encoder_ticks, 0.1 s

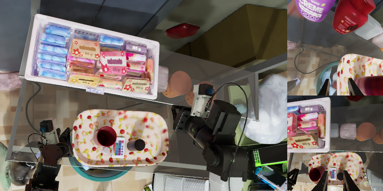R joints 4 102 113 -66 -5 5, 441 -144 368, 58 13 -81, 5 -99 -13, 27. L joints -2 98 19 45 13 -30, 357 145 94, 80 -24 -55, 11 -85 52, 33. Camera 261 245 1071, 26 -35 -90, 10 -92 39
2091,3204,3337,1302,1987,2107,27,2028,3166,2262,2559,2192,1703,33

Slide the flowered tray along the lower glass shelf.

2117,3271,3398,1334,2002,2136,24,2004,3303,2263,2686,2189,1655,29
